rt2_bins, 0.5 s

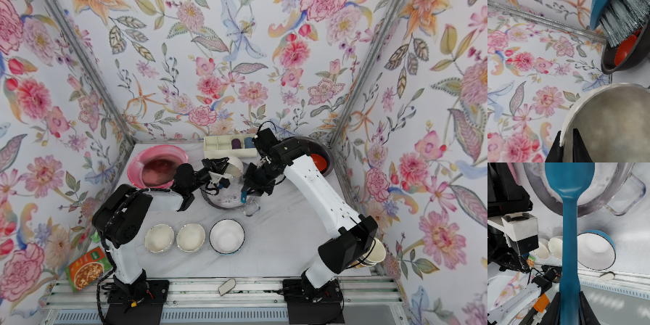R 254 -75 270, 4 51 -86, -34 -80 -49, 19. L 429 1 216, 62 -78 6, -15 -19 -97, 9. Camera -125 -64 872, 64 0 -77, -1 -100 0

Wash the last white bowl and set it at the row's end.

0 135 108 100 104 114 119 255 111 158 127 124 154 140 255
